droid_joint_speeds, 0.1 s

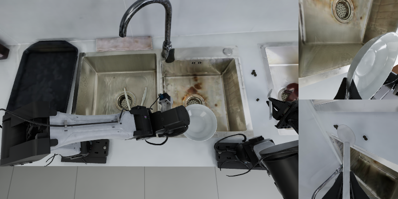R joints -68 67 30 -52 -53 26, 183 -398 96, 75 29 -60, -66 20 -72, 13. L joints -76 95 52 -14 1 -89, 91 -73 65, 11 -53 -84, 18 -82 54, 6. Camera 0 1 710, 29 7 -96, 3 -100 -6

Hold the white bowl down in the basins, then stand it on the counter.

[0.00, 0.00, 0.00, 0.00, 0.00, 0.00, 1.00, 0.14, 0.53, 0.35, 0.19, -0.01, -0.02, 1.00]
